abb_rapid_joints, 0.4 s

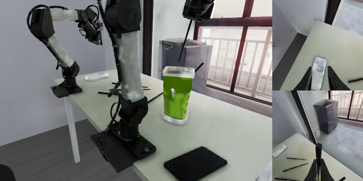R joints -6 82 91 -36 -51 -9, 391 -222 395, 65 71 -29, 68 -71 -21, 7. L joints 25 58 61 -49 0 0, 261 432 243, 63 30 -72, 42 -91 0, 30. Camera -265 -705 362, 56 75 -36, 80 -60 0
T_ROB_R: MoveAbsJ [-6.5,82.2,90.8,-35.5,-50.8,-8.9], vmax, fine, tool0;
T_ROB_R: g_MoveTo 7.3;
T_ROB_L: MoveAbsJ [25.2,57.7,61.0,-49.3,-0.1,0.2], vmax, fine, tool0;
T_ROB_L: g_MoveTo 29.5;

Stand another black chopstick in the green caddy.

T_ROB_R: MoveAbsJ [-16.7,75.7,79.0,-20.3,-61.8,-2.9], vmax, fine, tool0;
T_ROB_R: g_MoveTo 2.1;
T_ROB_L: MoveAbsJ [24.5,57.7,61.1,-49.6,-0.5,-0.5], vmax, fine, tool0;
T_ROB_L: g_MoveTo 30.2;
